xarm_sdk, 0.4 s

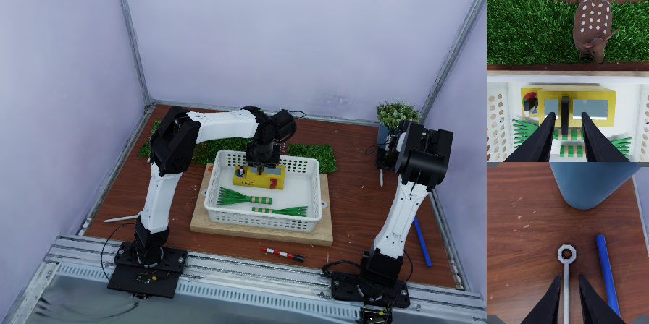R 471 -411 30, 52 -6 -85, -12 -99 0, 28. L 317 24 116, 35 0 -94, 3 -100 1, 39. Camera -440 -13 882, 70 9 -71, 15 -99 1
right.set_servo_cartesian([471.0, -411.5, 29.9, -179.9, -31.3, -6.8])
right.set_gripper_position(256)
left.set_servo_cartesian([317.3, 24.4, 116.5, 179.1, -20.7, 2.3])
left.set_gripper_position(360)

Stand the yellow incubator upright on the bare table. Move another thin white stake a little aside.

right.set_servo_cartesian([465.6, -407.4, 10.5, -179.5, -29.3, -7.3])
right.set_gripper_position(258)
left.set_servo_cartesian([315.9, 26.8, 107.6, 179.7, -19.8, 1.6])
left.set_gripper_position(362)
